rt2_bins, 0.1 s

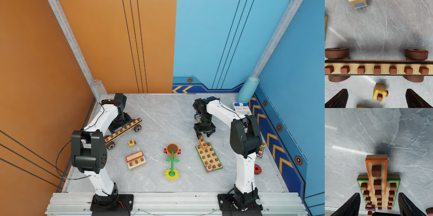R 326 -177 69, -21 -4 -98, 26 -96 -1, 56. L 363 307 116, 17 14 -97, 64 -77 0, 85. Camera -135 58 871, 65 1 -76, 0 -100 -1

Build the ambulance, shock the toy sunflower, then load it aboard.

0 127 128 127 128 128 128 105 128 128 128 128 128 128 26
